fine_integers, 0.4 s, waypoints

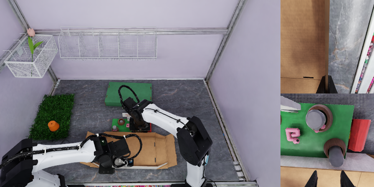R 280 -54 79, 13 4 -99, 0 -100 -4, 35. L 108 88 46, 6 2 -100, -100 3 -6, 2. Camera -128 -54 864, 65 -1 -76, -1 -100 0
27965,-5410,7931,-30965,115,-2092,3502,10807,8832,4577,-21465,22104,-484,242

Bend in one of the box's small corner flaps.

25843,-8940,11263,-31448,312,-1755,1958,10901,8561,2377,-21782,22031,-359,0
